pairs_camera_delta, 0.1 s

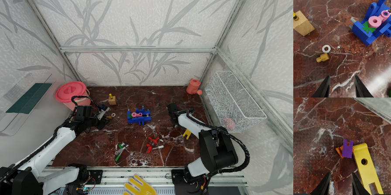R 265 175 802, 52 24 82, 57 61 -55, 36. L -270 149 747, 37 5 93, 83 44 -36, 36. Camera 797, 0 -64 -77

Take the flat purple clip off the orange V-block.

R: position x=+9 y=-4 z=-7 rotation rx=+5.5 ry=+8.0 rz=+2.8 grip=-1 | L: position x=+0 y=+0 z=+0 grip=+1
